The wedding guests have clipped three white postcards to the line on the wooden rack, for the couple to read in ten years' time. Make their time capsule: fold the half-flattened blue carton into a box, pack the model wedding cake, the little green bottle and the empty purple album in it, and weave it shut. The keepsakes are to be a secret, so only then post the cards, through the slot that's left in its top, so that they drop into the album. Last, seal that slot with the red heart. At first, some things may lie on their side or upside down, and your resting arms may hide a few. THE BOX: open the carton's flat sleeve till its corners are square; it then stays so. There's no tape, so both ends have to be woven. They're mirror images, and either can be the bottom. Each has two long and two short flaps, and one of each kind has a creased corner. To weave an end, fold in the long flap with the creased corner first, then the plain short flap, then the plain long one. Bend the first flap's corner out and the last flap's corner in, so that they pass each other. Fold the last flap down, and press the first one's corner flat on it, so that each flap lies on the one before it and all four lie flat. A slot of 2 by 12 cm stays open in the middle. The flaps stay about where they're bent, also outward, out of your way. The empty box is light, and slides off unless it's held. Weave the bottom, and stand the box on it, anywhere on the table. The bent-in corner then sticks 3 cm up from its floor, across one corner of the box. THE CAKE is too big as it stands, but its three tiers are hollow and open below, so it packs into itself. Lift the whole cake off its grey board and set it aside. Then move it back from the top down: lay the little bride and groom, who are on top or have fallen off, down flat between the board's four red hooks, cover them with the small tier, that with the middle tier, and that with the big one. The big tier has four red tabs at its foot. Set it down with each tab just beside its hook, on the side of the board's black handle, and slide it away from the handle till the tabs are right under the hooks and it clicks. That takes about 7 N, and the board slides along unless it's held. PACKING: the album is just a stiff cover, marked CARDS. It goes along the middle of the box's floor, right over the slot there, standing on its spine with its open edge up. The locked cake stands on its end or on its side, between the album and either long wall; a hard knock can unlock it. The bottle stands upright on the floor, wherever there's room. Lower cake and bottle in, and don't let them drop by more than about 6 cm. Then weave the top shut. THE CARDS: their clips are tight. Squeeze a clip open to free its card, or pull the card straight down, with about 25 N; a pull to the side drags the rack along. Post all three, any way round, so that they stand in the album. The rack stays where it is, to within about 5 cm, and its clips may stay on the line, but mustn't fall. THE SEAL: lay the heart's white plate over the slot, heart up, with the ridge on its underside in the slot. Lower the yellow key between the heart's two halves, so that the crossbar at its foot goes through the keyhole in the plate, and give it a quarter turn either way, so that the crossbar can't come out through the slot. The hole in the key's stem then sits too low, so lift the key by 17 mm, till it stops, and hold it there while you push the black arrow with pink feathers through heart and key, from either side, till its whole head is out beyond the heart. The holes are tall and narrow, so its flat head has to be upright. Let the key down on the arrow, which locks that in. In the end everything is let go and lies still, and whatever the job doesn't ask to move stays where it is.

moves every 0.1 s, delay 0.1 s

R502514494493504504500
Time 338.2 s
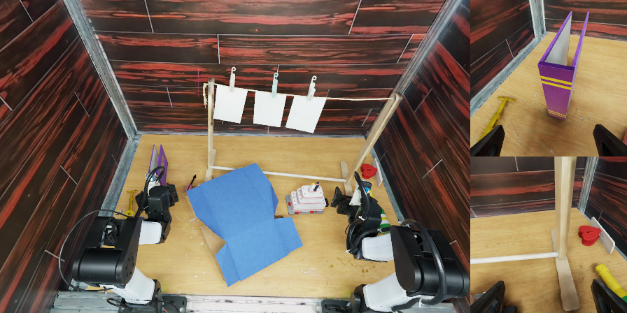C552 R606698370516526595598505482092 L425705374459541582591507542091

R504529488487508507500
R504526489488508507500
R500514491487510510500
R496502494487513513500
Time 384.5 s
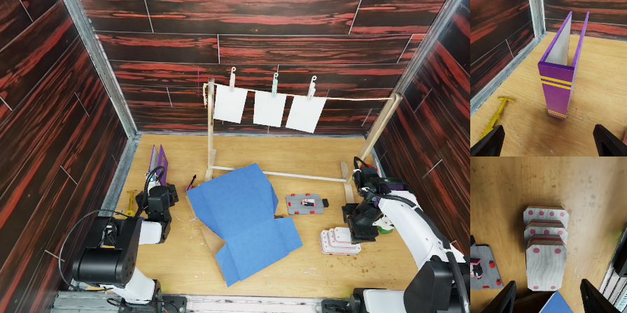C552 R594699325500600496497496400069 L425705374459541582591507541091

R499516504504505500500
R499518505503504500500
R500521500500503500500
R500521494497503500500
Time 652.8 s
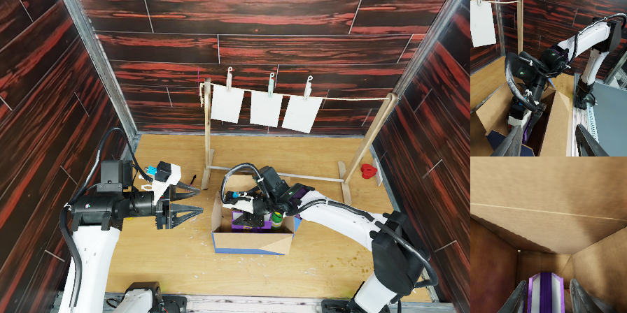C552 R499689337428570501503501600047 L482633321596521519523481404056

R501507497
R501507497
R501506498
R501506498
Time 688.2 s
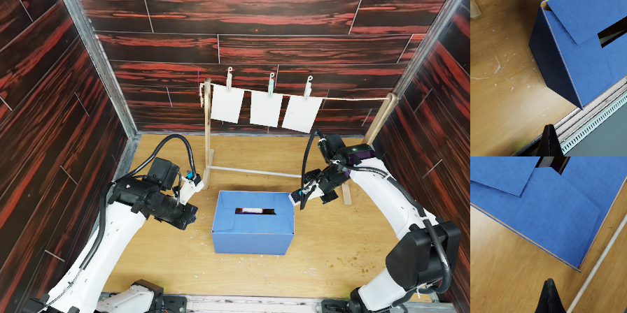C552 R555680348461592500457481588000 L473672326539591514583472451000

R497505500497500501500 L512516495491507498500
R497501501 L510514495492506498500
R498498500 L507513494492505498500
R499498500 L506512494492504499500
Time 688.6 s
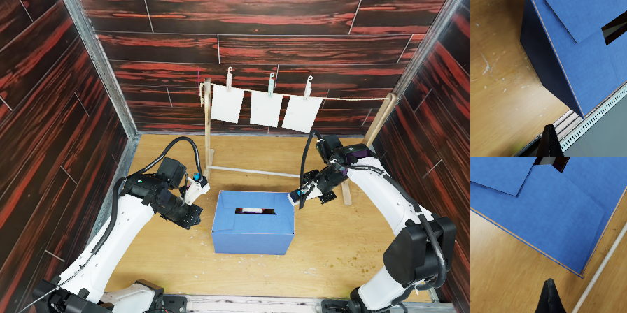C552 R554682348460592498456483588000 L476677326540591507580468449000

L505512493492504499500
L505512493492504500500
L504511493493503500500
L503508493494503499500
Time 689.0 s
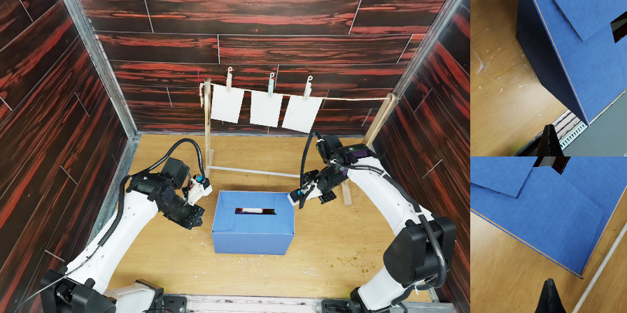C552 R554682348460592498456483588000 L477679326540592502579467449000

L502506493495502499500
L502504493495502499500
L502504493495502499500
L502504493495502499500
L502503493496502499500
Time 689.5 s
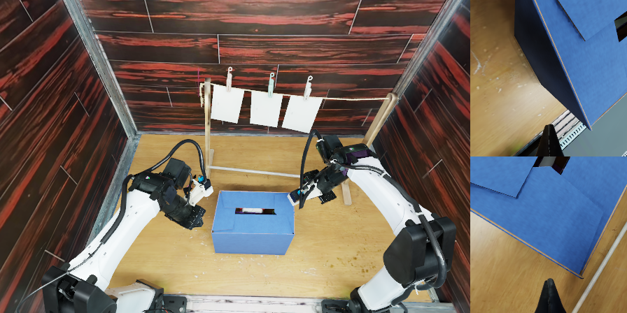C552 R554682348460592498456483588000 L477680326540592501579466449000

L501503493496501499500
L500502494497501500500
L500501496
L500501498
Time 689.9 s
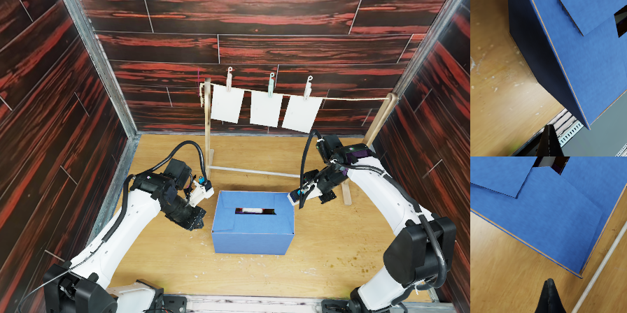C552 R554682348460592498456483588000 L477681325540591498578464449000

hold
hold
hold
R497503500 L506503500
R494506500 L510506500
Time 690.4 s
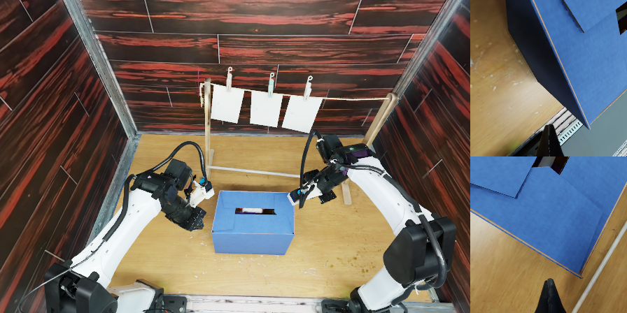C552 R554681348460592498457483589000 L477681324540592497578464449000

R494507501 L510507500
R493509499 L509506503
R493511498 L508505506501496500500
R494512497 L508505506501496500500
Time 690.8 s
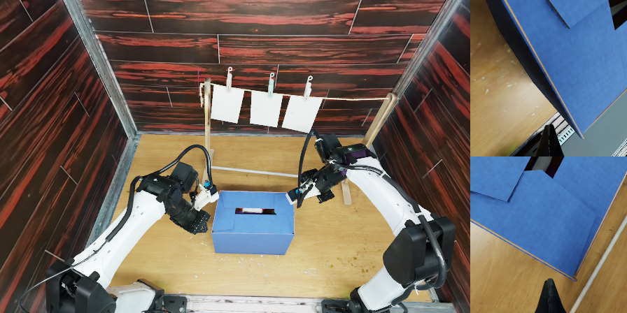C552 R552682349459591500457481588000 L481683323540591495576464447000

R496511496 L506504506501496500500
R496510496 L505503506501496501500
R494510496 L506501506501497501500
R493510496 L506501505501497501500
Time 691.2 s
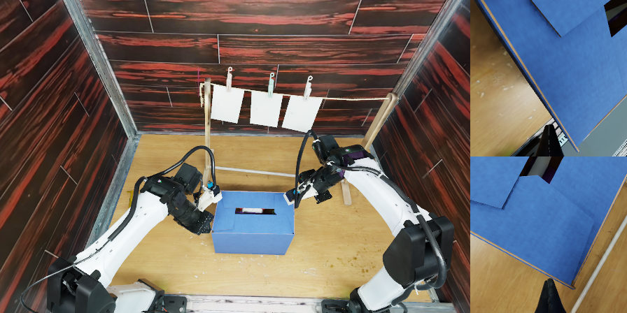C552 R551682349459591500458481588000 L483684322541591495576463447000

R493510497 L506500506502497501500
R495510497 L505499507502497500500
R495509497 L505498507502497499500
R495509497 L504498508502497499500
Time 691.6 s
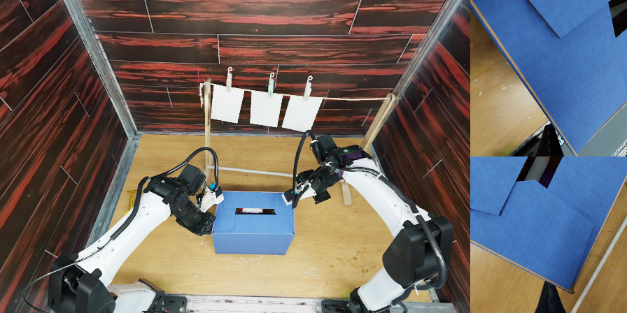C552 R550682349460592500458481589000 L483684322539592495578464448000

R495509497 L504498507503498499500
R495509497498498500500 L504498507503498499500
R495509497 L504497507503498499500
R495509497 L504497507503498498500
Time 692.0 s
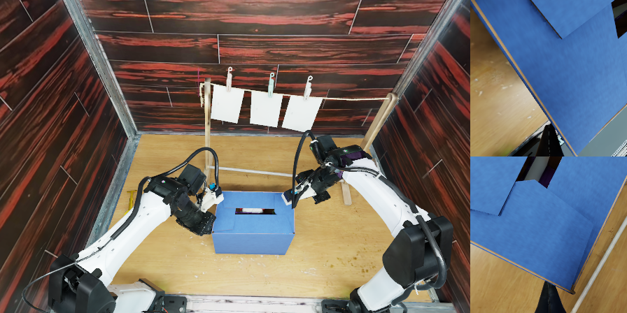C552 R550683349460592500458481589000 L484684322538592495578465449000

R495507497 L504497507503499498500
R496505498 L504497506502499498500
R496502499 L504497505
R496501499 L503497503
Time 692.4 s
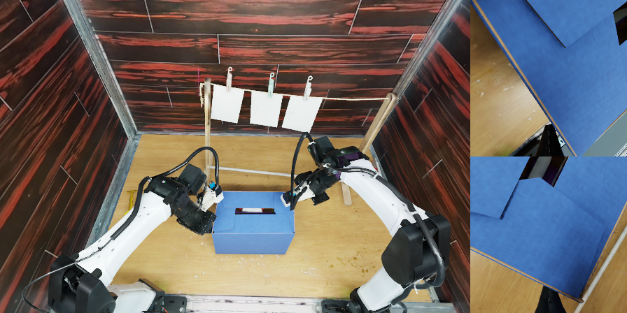C552 R550684348461592499457483589000 L484684323538592496579465450000

R497501499 L503498503
R497501499 L503497503
R497501499 L503498503
R497501499 L503498503
R495500499 L505498503
R493500499 L507498503
R493500499 L507498503
R493500499 L506497503
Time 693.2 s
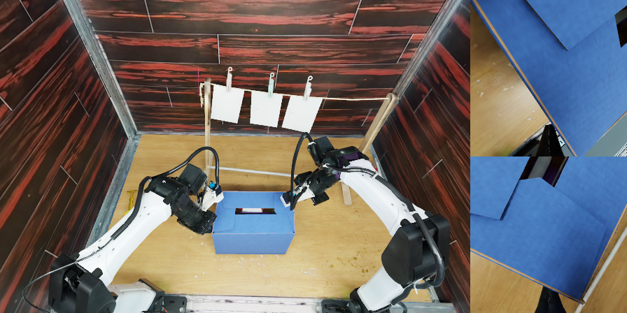C552 R550685348461592499457483589000 L484685323538592496579465450000

R494499499 L505497502
R494499498 L505497502
R494499498 L505497502502501498500
R494499498 L505497502502501498500
R494499498 L505497502502501498500
R494499498 L505497502502501498500
R492499498 L507497502502501498500
R489499498 L510497502502502498500
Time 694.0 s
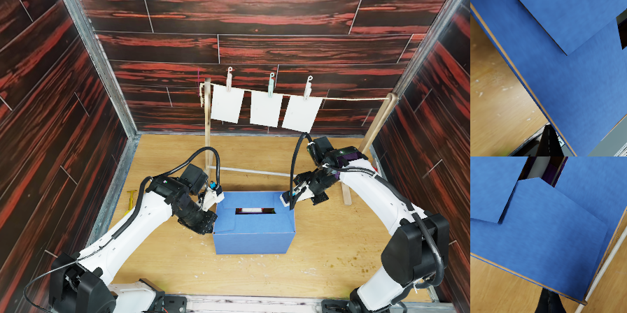C552 R550685348461592499458483589000 L484685323538592496580465451000

R489499498 L509496502502502498500
R490498498 L508496503502501497500
R491497497499498502500 L506496504502501497500
R492497497499498502500 L506496504502501497500
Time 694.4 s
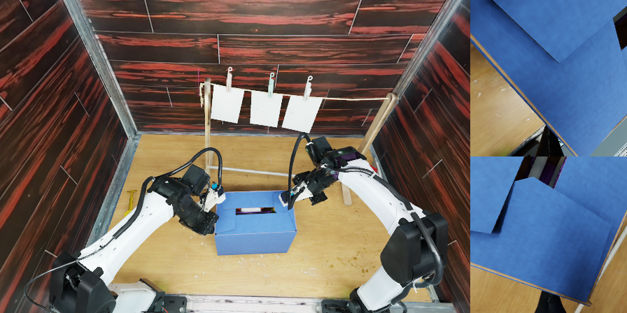C552 R549685349462592500458483589000 L485685323538593496580465450000

R492497497499498502500 L506496504502501497500
R492497497499498502500 L506496504502501497500
R492497496499498502500 L506496504502501497500
R492497497499498502500 L506496504502501497500
R497498497500498501500 L501497502501502498500
R503499498500497500500 L497498499501502499500
R511492493497498499500 L491495496499502500500
R518485487494499498500 L485492493497501501500
R517472495496501504500 L482482490496501502500
R515461504500504508500 L478476486494501504500
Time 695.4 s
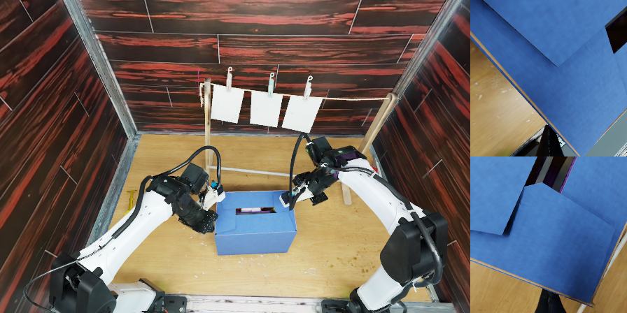C552 R549683347460592496456485589000 L485682325541591498578464449000

R514461515502508514505 L480478487495501504500
R511465518502510517505 L482484490496500505500
R512472518500512519511 L483495488495500506500
R513474520500513520511 L484502486494500506500
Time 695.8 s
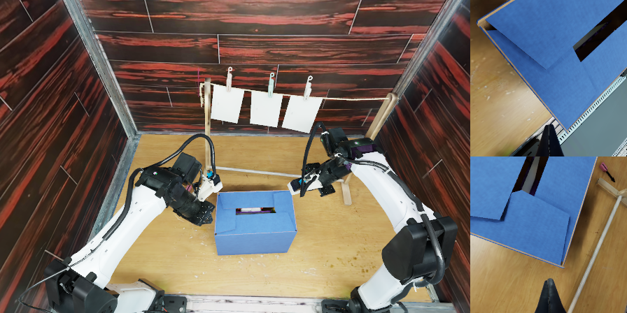C552 R552674352445584501467477592005 L484673327544590501577464447000

R514475522500514521519 L484507485493500507500
R513475524500514522514 L484508484492500507500
R513477524500515522521 L484508485493500507500
R513478524499515522514 L485508485493500507500
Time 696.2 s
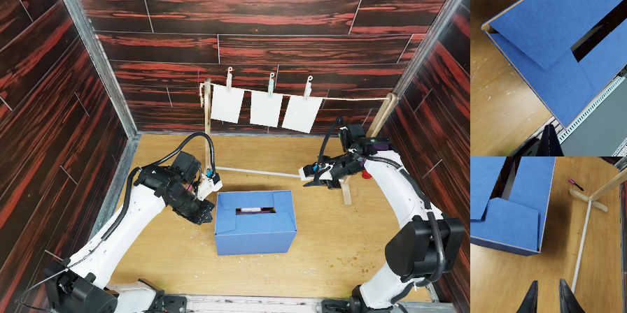C552 R555668359429570510486472595030 L484673326543590500577463448000

R514479523499515523520 L486507486494500506500
R515477525500515523513 L489506488495500506500
R516477526500516523516 L491505491496499504500
R516473527501516523510 L494504494497499503500
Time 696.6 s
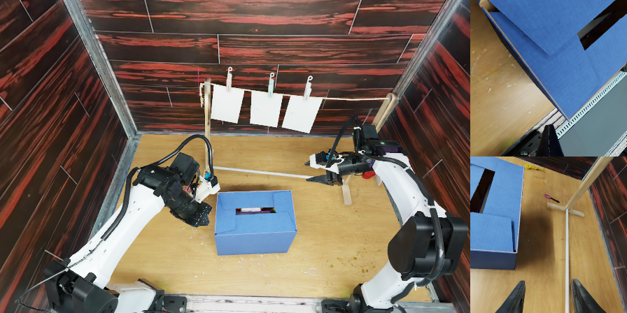C552 R558664366417552520506473596054 L481674324540592497578464449000

R517470527502516523506 L497503497
R517464527504516523500 L498502498
R518458527506516522500 L500501500
R519452527507516522500
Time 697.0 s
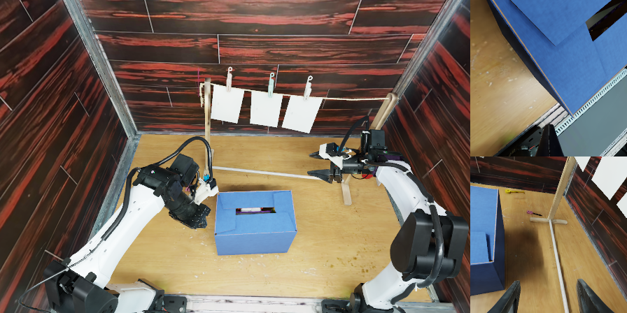C552 R561662373411533531526481595060 L480675323538592495579465450000

R520449526508517522500
R521449524508517522500
R522450522508518522500
R523449521509518522500
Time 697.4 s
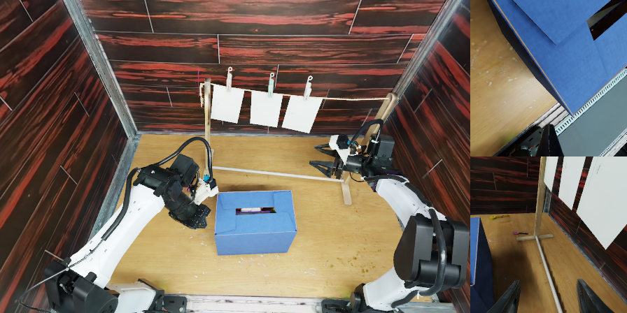C552 R564657379411514543542491590060 L480675323538592495579465450000

R523451521508519522500
R524455523507520523500
R520468522504513518500
R516480519502507513500
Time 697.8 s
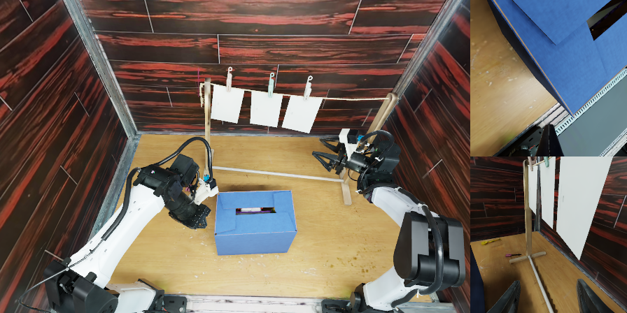C552 R566651383414496550550500586060 L480675323538592495579465450000

R513484514501503509500
R513482513503503506500
R514479514506505503500
R515478516507506502500
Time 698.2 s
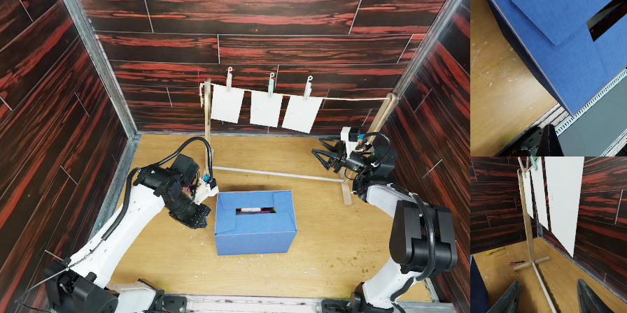C552 R566652385412493547547507588060 L480675323538592496579465450000

R516480517506507501500
R516483516506508501500
R516484514505508501500
R516484512505509501500
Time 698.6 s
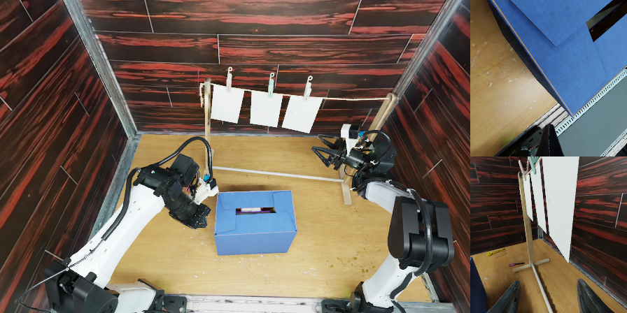C552 R566652387412492546546507589060 L480675323538592496579465450000

R516483511505509501500
R516482511506509501500
R516483511506509501500
R514484510505508501500
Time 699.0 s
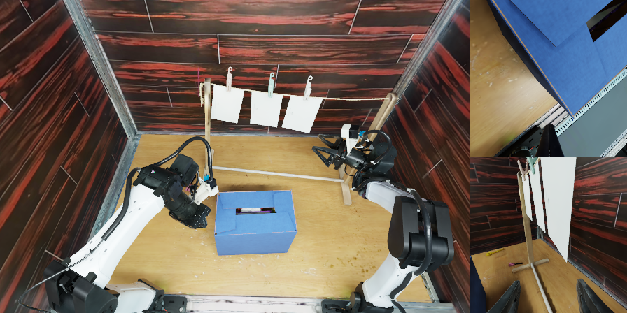C552 R567651388413491548548505588060 L480675323538592496579465450000

R509488508504506501500
R504492504502504501500
R501496502
R500498500
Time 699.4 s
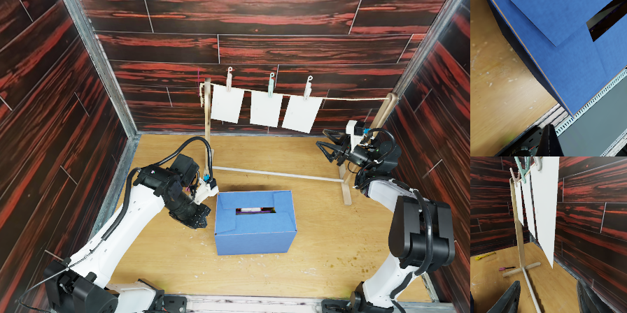C552 R570648390416489553553503585060 L480675323538592496579465450000

R500498499
R499499498
R499499498
R499499498
R499499498
R499499498
R499499498
R499499498
R499499498
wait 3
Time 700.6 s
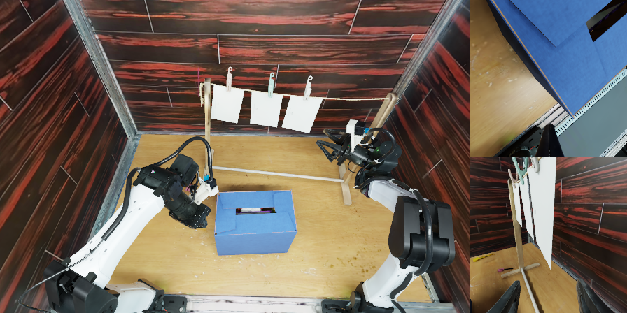C552 R570648390416489553553503585060 L480675323538592496579465450000

hold
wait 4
R494501506499492501500
R487500513499485502500
R481500519499483502500
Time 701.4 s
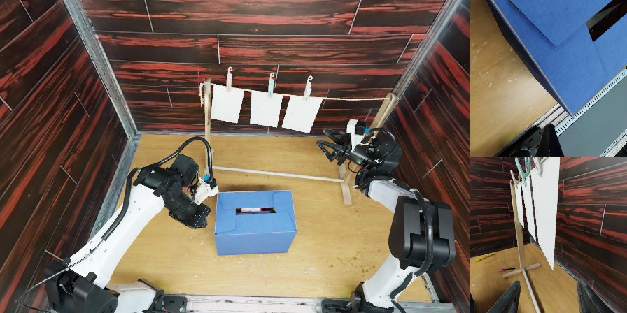C552 R569645391413488548549502587060 L480675323538592496579465450000

R477505519497485502500
R480508510496489501500
R482504508498494501500
R485504509498497501500
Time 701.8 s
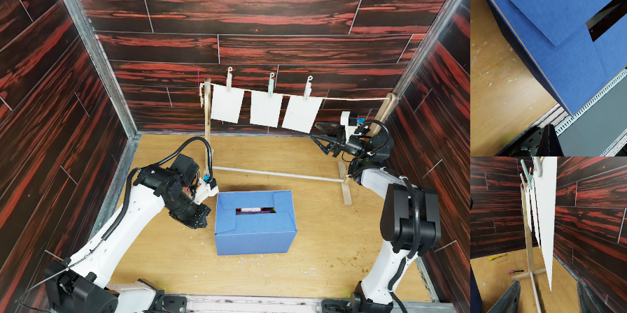C552 R564645394408487537537503593060 L480675323538592496579465450000

R485506512
R487508513497500501500
R490511515496501501500
R492511516496502501500
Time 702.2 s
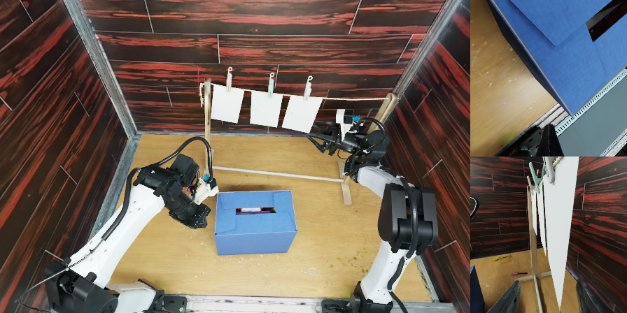C552 R559643394407487534534502594060 L480675323538592496579465450000

R492510517497503501500
R491510517497503501500
R491511517497503501500
R493511517497503501500
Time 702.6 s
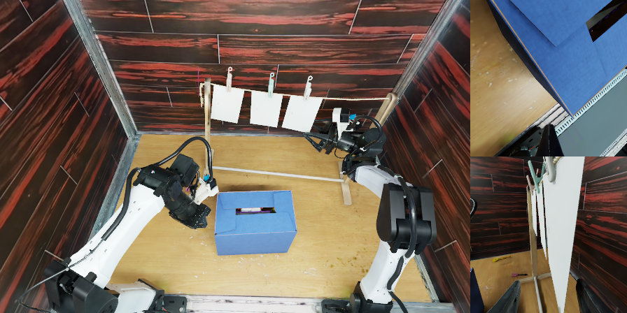C552 R557643395407486534534502594060 L480675323538592496579465450000

R496512516496503501500
R499512515497503500500
R500512514497502500500
R499511513497502500500
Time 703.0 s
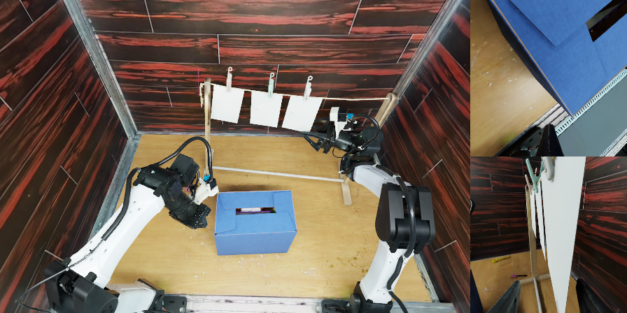C552 R556643396407487535535503594060 L480675323538592496579465450000

R499511513497502501460
R499511510497502501460
R499508506498501501460
R499502503500501500479
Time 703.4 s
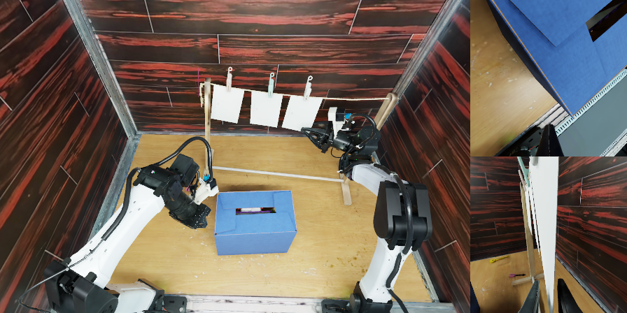C552 R556646399408487537536506593007 L480675323538592496579465450000

R500498500501500500493
R502498501
R502498501
R502497501
